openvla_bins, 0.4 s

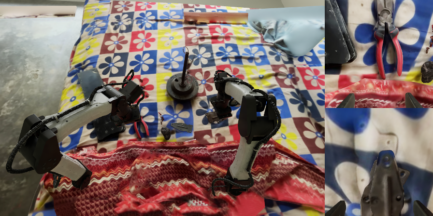R 296 26 981, 12 51 85, 24 82 -52, 82. L -141 57 837, 8 37 93, 96 -26 2, 61. Camera 864, 2 -54 -84

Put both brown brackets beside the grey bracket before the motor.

129 128 128 128 128 128 224 128 128 128 127 128 128 169
